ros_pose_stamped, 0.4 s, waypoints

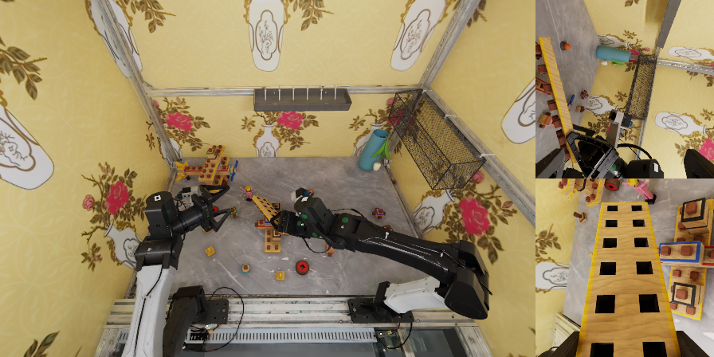R 226 23 218, 46 62 -64, 13 -76 -64, 63. L 236 190 339, 65 -74 -20, 22 -7 97, 88. Camera -141 58 882, 65 1 -76, 0 -100 -2
right_pose: {position: {x: 0.2262, y: 0.0232, z: 0.2177}, orientation: {x: -0.906, y: 0.022, z: -0.243, w: 0.346}}
right_gripper: {position: 0.0632}
left_pose: {position: {x: 0.2358, y: 0.1903, z: 0.3385}, orientation: {x: 0.708, y: 0.313, z: 0.189, w: 0.605}}
left_gripper: {position: 0.0883}

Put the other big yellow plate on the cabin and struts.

right_pose: {position: {x: 0.2243, y: 0.0192, z: 0.2435}, orientation: {x: -0.856, y: 0.069, z: -0.173, w: 0.483}}
right_gripper: {position: 0.0222}
left_pose: {position: {x: 0.2357, y: 0.1594, z: 0.3028}, orientation: {x: 0.653, y: 0.268, z: 0.248, w: 0.663}}
left_gripper: {position: 0.0884}
